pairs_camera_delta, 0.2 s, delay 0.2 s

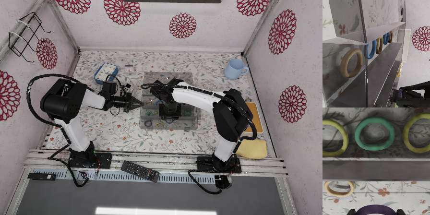R 41 55 845, 1 51 86, 100 1 -1, 37. L -106 -18 910, 94 10 32, 33 -49 -81, 0. Camera 831, 0 -50 -86

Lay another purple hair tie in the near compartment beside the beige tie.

R: position x=+1 y=+25 z=+41 rotation rx=-0.3 ry=-0.2 rz=+0.0 grip=-10 | L: position x=-3 y=+6 z=+7 rotation rx=-1.2 ry=-1.8 rz=+0.4
